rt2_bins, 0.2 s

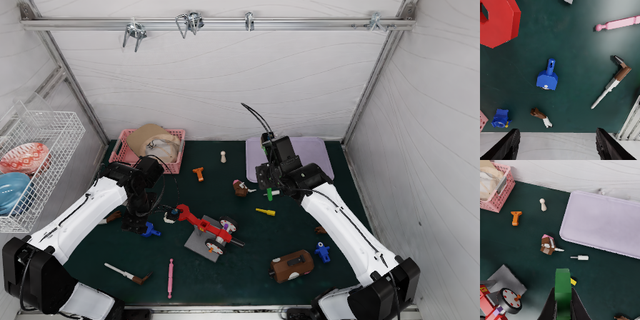R 351 -147 288, 68 18 -71, 26 -97 1, 12. L 252 238 172, 8 16 -98, -99 8 -6, 74. Camera -125 -61 900, 65 -1 -76, -1 -100 0

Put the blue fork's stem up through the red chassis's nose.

0 128 128 128 128 128 128 255 130 130 122 142 131 95 47
